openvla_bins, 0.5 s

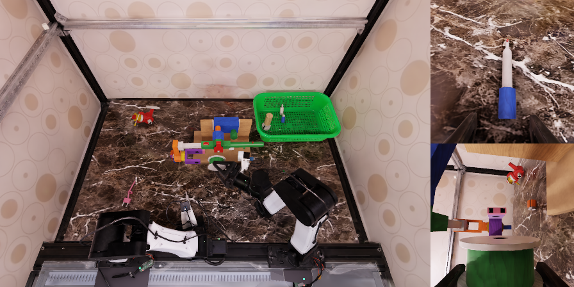R 8 94 876, -84 -43 32, 7 50 86, 70. L -98 286 874, -17 -27 95, 97 -22 12, 52. Camera 912, 0 -53 -85

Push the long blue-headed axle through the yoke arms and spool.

128 129 129 127 128 128 81 127 125 134 129 127 126 146
